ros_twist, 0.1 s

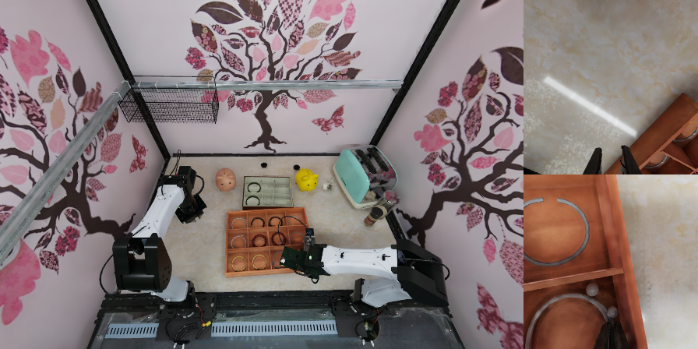R 153 -150 38, 46 -20 -86, -10 -98 17, 5. L 281 297 132, 8 -1 -100, 62 -78 6, 16. Camera -123 47 883, 64 -1 -77, -1 -100 0

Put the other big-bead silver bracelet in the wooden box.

right_twist: {linear: {x: 0.000, y: 0.000, z: 0.000}, angular: {x: 0.00, y: 0.00, z: 0.00}}
right_gripper: {position: 0.000}
left_twist: {linear: {x: 0.000, y: 0.000, z: 0.000}, angular: {x: 0.00, y: 0.00, z: 0.00}}
left_gripper: {position: 0.015}
